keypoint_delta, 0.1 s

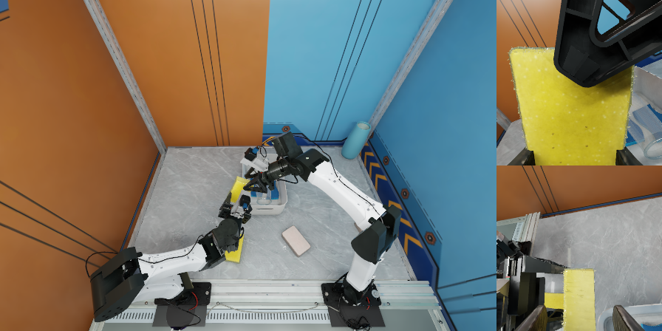R -10 586 409, -85 52 -3, 6 16 99, 55. L -46 651 394, 11 1 99, 92 38 -11, 55. Camera 881, -1 77 64, 100 1 0

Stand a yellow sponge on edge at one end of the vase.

R498505499501500505502500496 L500500500496498500504502500
